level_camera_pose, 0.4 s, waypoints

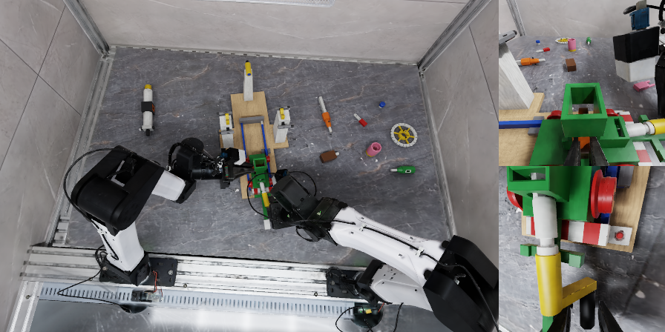R 85 797 149, -35 91 20, 92 31 22, 26. L 16 764 271, 97 22 10, 10 0 -99, 8. Camera 829, 1 94 34, 100 -1 0
R521699287465591520592531522026 L504691318597522510510500401008

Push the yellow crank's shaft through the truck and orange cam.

R521702287466592519593530521027 L504691318597522510510500401000
